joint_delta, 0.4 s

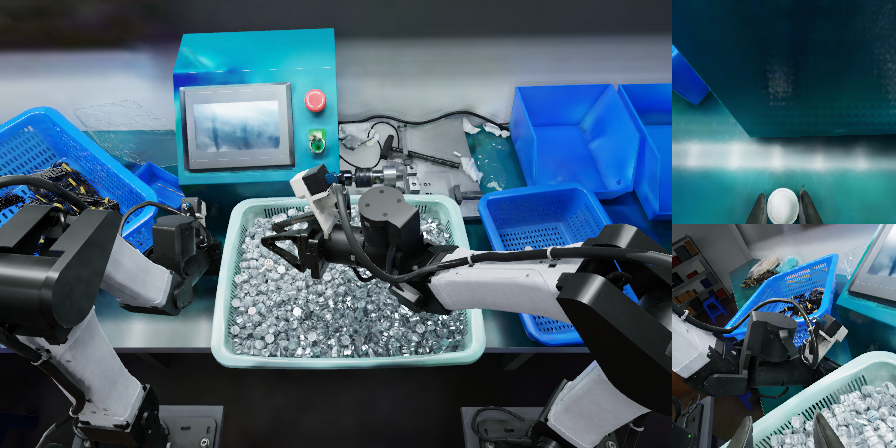R joints 48 97 46 40 -25 21, 260 104 237, 26 95 -16, 85 -31 -42, 34. L joints -5 106 24 39 -4 -5, 365 279 27, 74 1 -67, 2 -100 1, 18. Camera -73 -1 779, 54 2 -84, 1 -100 -2

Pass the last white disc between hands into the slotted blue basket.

R500500500500500500501 L499470494511481499496
